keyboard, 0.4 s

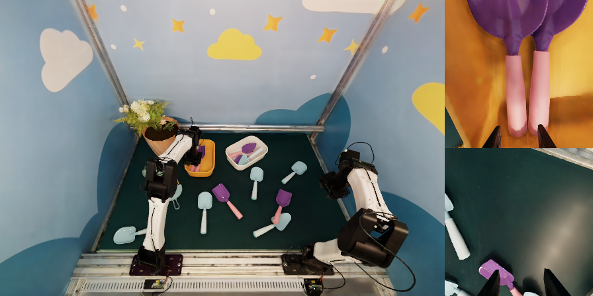R 491 725 382, 7 98 17, 36 14 -92, 44. L -137 810 570, -3 100 9, 99 4 -13, 34. Camera 872, 2 76 65, 100 -3 0

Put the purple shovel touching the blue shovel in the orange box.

R> x1 L> d24 r32 s22 i1 q7 z10
